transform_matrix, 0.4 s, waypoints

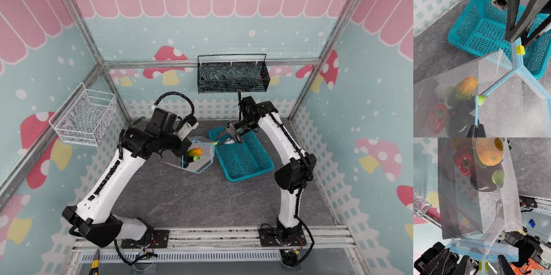R 323 -26 297, -19 84 -51, -59 -52 -62, 26. L 281 102 334, 49 -48 -73, -74 -67 -5, 1. Camera -132 34 876, 63 -1 -77, -1 -100 0
right matrix: 0.784 -0.590 -0.192 0.323 -0.182 -0.515 0.837 -0.026 -0.593 -0.622 -0.512 0.297; gripper: 0.026
left matrix: 0.463 -0.738 0.490 0.281 -0.564 -0.672 -0.480 0.102 0.684 -0.054 -0.727 0.334; gripper: 0.001

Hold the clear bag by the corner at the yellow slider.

right matrix: 0.794 -0.582 -0.173 0.326 -0.211 -0.531 0.820 -0.025 -0.570 -0.615 -0.545 0.294; gripper: 0.025
left gripper: 0.000
